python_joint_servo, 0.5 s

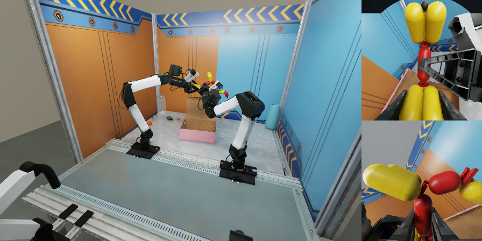R joints 58 79 44 70 34 28, 277 -30 412, 83 28 48, 55 -50 -67, 25. L joints -42 69 79 -27 12 28, 261 24 398, 56 -78 -28, -81 -44 -39, 52. Camera -828 -270 634, 86 33 -39, 36 -93 0
right.servo_j([1.016, 1.382, 0.774, 1.229, 0.601, 0.491])
right.gripper.move(0.025)
left.servo_j([-0.739, 1.199, 1.377, -0.473, 0.207, 0.485])
left.gripper.move(0.052)

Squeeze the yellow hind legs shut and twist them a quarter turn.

right.servo_j([1.017, 1.384, 0.771, 1.224, 0.600, 0.452])
right.gripper.move(0.000)
left.servo_j([-0.741, 1.200, 1.377, -0.489, 0.202, 0.533])
left.gripper.move(0.068)
